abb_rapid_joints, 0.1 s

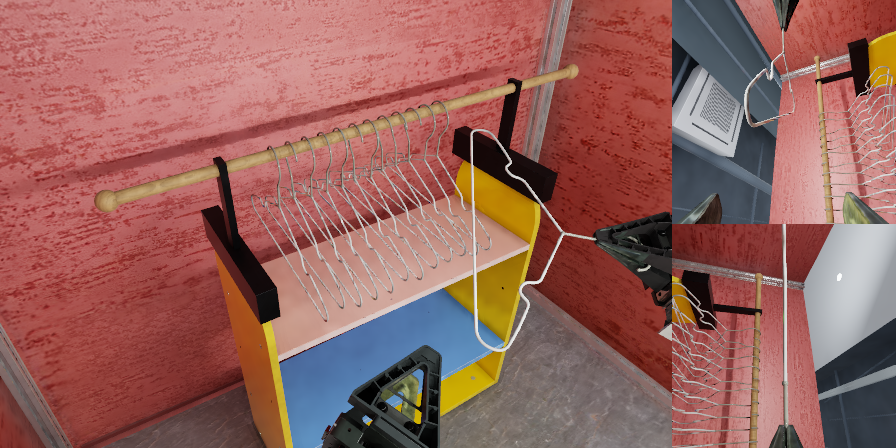R joints 32 74 116 -29 -22 -96, 231 -78 637, 57 80 20, -28 -4 96, 2. L joints 9 60 88 13 68 71, 206 177 611, 43 -87 25, 40 -6 -91, 69. Camera -2 351 952, 73 -37 -57, -47 -88 -3
T_ROB_R: MoveAbsJ [32.3,74.3,116.3,-28.8,-21.9,-96.4], vmax, fine, tool0;
T_ROB_R: g_MoveTo 2.2;
T_ROB_L: MoveAbsJ [8.8,60.5,88.3,13.2,67.5,70.8], vmax, fine, tool0;
T_ROB_L: g_MoveTo 69.2;

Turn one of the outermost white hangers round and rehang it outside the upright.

T_ROB_R: MoveAbsJ [32.5,74.0,115.2,-28.1,-22.2,-106.2], vmax, fine, tool0;
T_ROB_R: g_MoveTo 0.0;
T_ROB_L: MoveAbsJ [4.9,59.0,88.3,3.9,63.0,78.4], vmax, fine, tool0;
T_ROB_L: g_MoveTo 69.8;
